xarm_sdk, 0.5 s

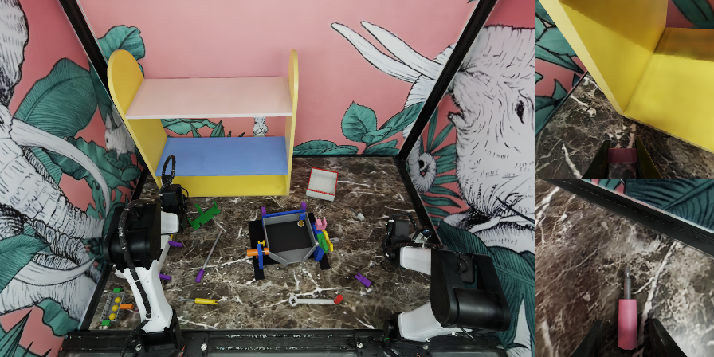R 276 -429 15, 37 -57 -74, -87 -50 -5, 40. L 480 419 45, 72 49 -49, 45 -87 -21, 21. Camera -112 36 878, 64 0 -77, -1 -100 0
right.set_servo_cartesian([276.3, -429.5, 14.5, -176.5, -42.3, -62.4])
right.set_gripper_position(367)
left.set_servo_cartesian([480.2, 418.8, 45.0, -156.6, -57.7, 7.0])
left.set_gripper_position(194)

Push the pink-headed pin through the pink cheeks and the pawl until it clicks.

right.set_gripper_position(0)
left.set_servo_cartesian([480.3, 418.8, 45.1, -156.6, -57.8, 7.0])
left.set_gripper_position(1)
